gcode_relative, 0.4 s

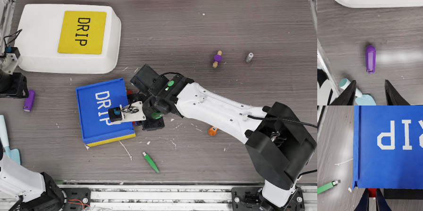R 216 67 73, -10 49 -87, 97 23 1, 11. L 300 428 86, 0 0 -100, -6 -100 0, 48. Camera -8 -7 851, 33 1 -94, 0 -100 -2

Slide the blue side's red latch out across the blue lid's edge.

T1 G91 G1 X0.8 Y0.9 Z7.4 A0.0 B0.0 C0.0 S0.0
